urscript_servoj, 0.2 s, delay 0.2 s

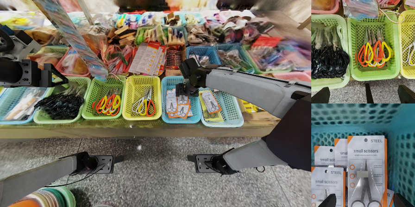R joints 23 102 73 -44 9 24, 369 -183 101, 33 -3 -94, -4 -100 2, 75. L joints 13 78 99 -85 7 12, 277 353 329, 47 -2 -88, -2 -100 2, 92. Camera 54 -11 575, 46 0 -89, -1 -100 -1
servoj([0.3981, 1.7876, 1.2779, -0.7669, 0.1559, 0.4122]) # right
rq_move(47) # right
servoj([0.2297, 1.3565, 1.7341, -1.4774, 0.1253, 0.2107]) # left
rq_move(0) # left

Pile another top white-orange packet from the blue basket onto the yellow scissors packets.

servoj([0.3850, 1.8070, 1.2272, -0.6968, 0.1604, 0.3970]) # right
